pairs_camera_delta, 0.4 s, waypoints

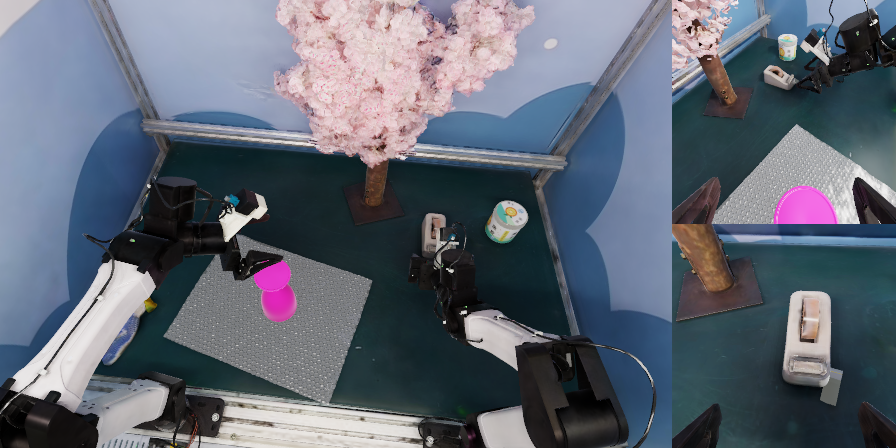R 234 83 934, -1 -39 92, 100 2 2, 94. L -126 26 736, 84 0 55, 34 78 -52, 95. Camera 896, 3 -56 -83

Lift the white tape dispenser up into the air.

R: position x=+13 y=+4 z=+2 rotation rx=+2.0 ry=+3.0 rz=+6.2 grip=+1 | L: grip=+1
